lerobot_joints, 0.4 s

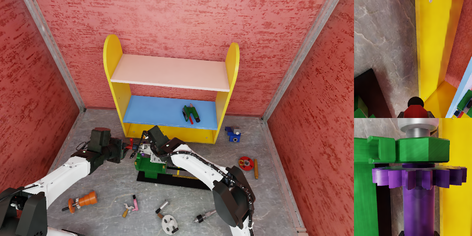R joints 46 118 99 -36 10 -48, 390 57 138, 51 27 -81, 85 -7 52, 25. L joints -10 85 52 -10 13 -94, 395 197 143, 65 -35 -68, 71 -6 71, 20. Camera -60 -33 882, 66 0 -75, 4 -100 3
{"right_j1.pos": 46.0, "right_j2.pos": 118.2, "right_j3.pos": 98.6, "right_j4.pos": -36.0, "right_j5.pos": 10.0, "right_j6.pos": -47.7, "right_grip.pos": 27, "left_j1.pos": -9.7, "left_j2.pos": 85.4, "left_j3.pos": 51.8, "left_j4.pos": -10.2, "left_j5.pos": 13.3, "left_j6.pos": -94.0, "left_grip.pos": 21}

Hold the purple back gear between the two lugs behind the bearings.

{"right_j1.pos": 46.0, "right_j2.pos": 118.2, "right_j3.pos": 98.6, "right_j4.pos": -35.9, "right_j5.pos": 10.0, "right_j6.pos": -47.8, "right_grip.pos": 0, "left_j1.pos": -12.2, "left_j2.pos": 86.3, "left_j3.pos": 51.8, "left_j4.pos": -8.6, "left_j5.pos": 12.0, "left_j6.pos": -95.8, "left_grip.pos": 0}
